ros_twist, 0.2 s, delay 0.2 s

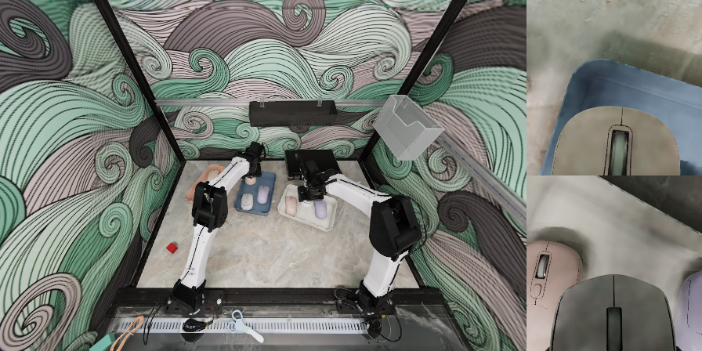R 396 -146 98, 31 3 -95, 7 -100 -1, 60. L 543 124 103, 48 5 -87, 10 -99 0, 61. Camera -60 56 796, 65 0 -76, 0 -100 0

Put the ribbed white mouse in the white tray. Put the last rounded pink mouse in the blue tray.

right_twist: {linear: {x: 0.026, y: -0.008, z: -0.004}, angular: {x: -0.01, y: 0.00, z: -0.11}}
right_gripper: {position: 0.054}
left_twist: {linear: {x: 0.030, y: -0.013, z: -0.001}, angular: {x: 0.00, y: 0.01, z: -0.01}}
left_gripper: {position: 0.055}
